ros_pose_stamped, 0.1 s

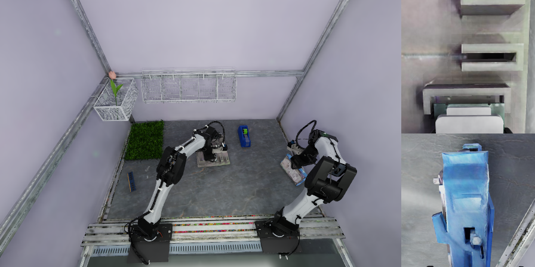R 286 -484 102, -1 0 -100, 29 -96 0, 61. L 392 -17 30, 1 -33 -94, -100 -8 1, 43. Camera -110 73 889, 63 -2 -77, -3 -100 0
right_pose: {position: {x: 0.2857, y: -0.4835, z: 0.1017}, orientation: {x: 0.989, y: 0.147, z: -0.007, w: 0.001}}
right_gripper: {position: 0.0607}
left_pose: {position: {x: 0.3919, y: -0.0165, z: 0.0301}, orientation: {x: 0.726, y: -0.667, z: 0.119, w: 0.119}}
left_gripper: {position: 0.0427}

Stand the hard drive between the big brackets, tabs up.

right_pose: {position: {x: 0.2868, y: -0.4825, z: 0.0853}, orientation: {x: 0.989, y: 0.150, z: -0.009, w: 0.004}}
right_gripper: {position: 0.0597}
left_pose: {position: {x: 0.3935, y: -0.0183, z: 0.0352}, orientation: {x: 0.724, y: -0.667, z: 0.129, w: 0.117}}
left_gripper: {position: 0.0000}
